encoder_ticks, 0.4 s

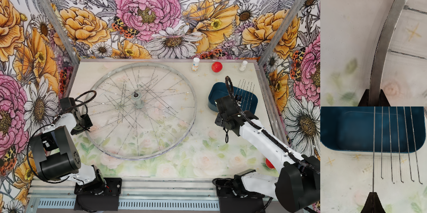R joints 21 72 46 -40 23 40, 285 -269 120, 49 -25 -84, -41 -91 3, 1. L joints 23 87 43 -28 1 -6, 277 420 36, 30 11 -95, 48 -87 6, 13. Camera -124 29 928, 51 1 -86, 2 -100 -1
2282,2869,2572,1594,2315,2498,1,2306,3037,2535,1734,2060,1974,13

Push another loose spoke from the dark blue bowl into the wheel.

2281,2862,2582,1587,2315,2502,0,2306,3037,2535,1734,2060,1974,8
